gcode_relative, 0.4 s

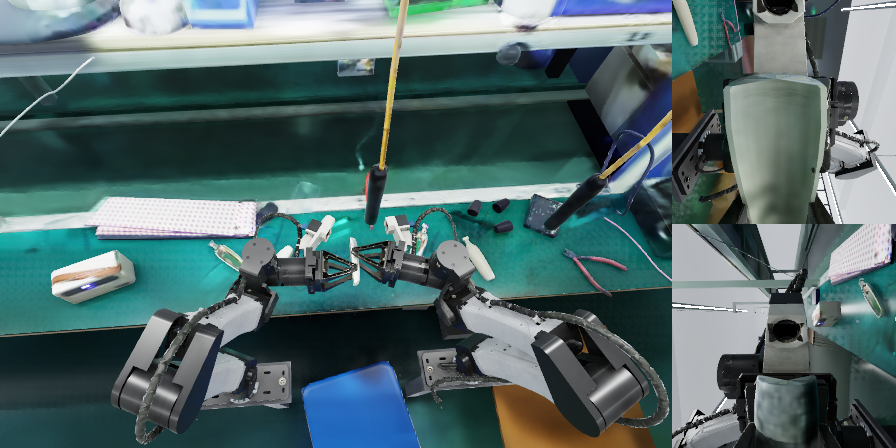R 209 -14 203, 32 95 -1, -2 0 -100, 34. L 177 1 203, -6 -100 0, 1 0 100, 32. Camera -87 49 895, 47 -3 -88, -7 -100 0

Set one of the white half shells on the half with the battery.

T1 G91 G1 X0.1 Y-0.3 Z1.7 A0.1 B-0.3 C0.0 S30.3
T2 G91 G1 X-0.2 Y1.9 Z-2.7 A0.0 B1.1 C0.2 S58.1
